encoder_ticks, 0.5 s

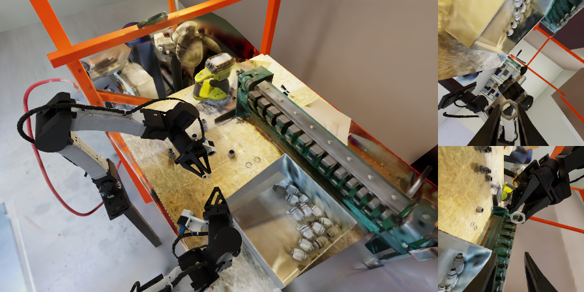R joints 7 65 24 26 -52 -115, 287 -64 209, 50 85 -15, -12 24 96, 39. L joints -11 82 49 -12 65 -83, 290 19 204, 13 -95 -30, 59 -17 79, 26. Camera 137 -301 875, 30 47 -83, 85 -52 1
2123,2785,2325,2345,1452,745,39,1927,2978,2607,1915,2784,1106,26

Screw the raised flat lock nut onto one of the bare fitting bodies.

2164,2919,2312,2604,1376,754,38,1927,2977,2607,1915,2787,1106,0
